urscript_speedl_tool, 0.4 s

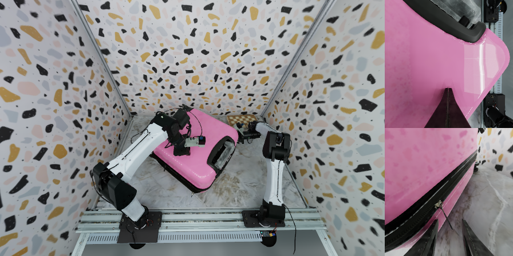R 275 735 533, -95 31 5, 11 18 98, 42. L -12 568 313, 40 92 -4, 1 -5 -100, 0. Camera 802, 1 77 64, 100 -1 0

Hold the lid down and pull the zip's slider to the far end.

speedl(in_tool([0.001, -0.001, -0.002, -0.01, 0.00, 0.00]), a=5) # right
rq_move(144) # right
speedl(in_tool([0.000, 0.000, 0.000, 0.00, 0.00, 0.00]), a=5) # left
rq_move(255) # left
